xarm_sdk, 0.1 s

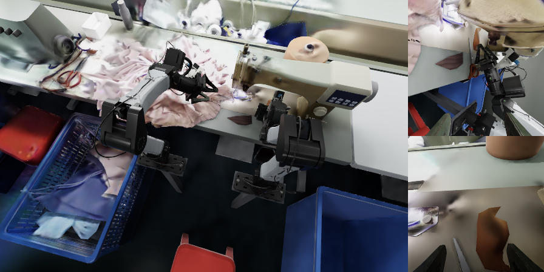R 360 -192 57, 88 2 -48, -1 -100 -5, 71. L 264 65 191, 24 -82 -51, 16 -49 86, 60. Camera -206 -34 833, 40 11 -91, 26 -97 0
right.set_servo_cartesian([359.6, -191.6, 56.9, -173.5, -61.0, -6.2])
right.set_gripper_position(653)
left.set_servo_cartesian([264.2, 64.8, 190.6, 120.9, 1.0, 16.9])
left.set_gripper_position(557)

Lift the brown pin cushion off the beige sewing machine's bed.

right.set_servo_cartesian([371.7, -196.9, 71.8, -173.8, -63.7, -6.9])
right.set_gripper_position(662)
left.set_servo_cartesian([264.1, 65.1, 190.3, 121.1, 0.9, 17.0])
left.set_gripper_position(551)
